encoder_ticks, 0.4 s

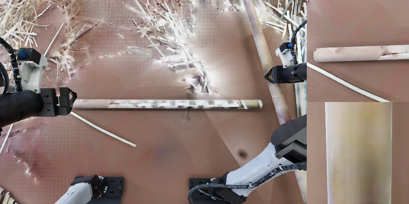R joints -34 129 116 -62 -12 -35, 435 -476 99, 33 4 -94, 6 -100 -2, 37. L joints 12 77 99 -83 6 12, 278 269 312, 49 -1 -87, -3 -100 0, 93. Camera 137 -8 713, 29 3 -96, 1 -100 -3
1665,3513,3366,1341,1909,1645,37,2182,2923,3172,1099,2118,2180,93

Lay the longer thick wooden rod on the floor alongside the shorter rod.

1664,3513,3371,1350,1902,1642,26,2182,2923,3172,1099,2118,2180,93
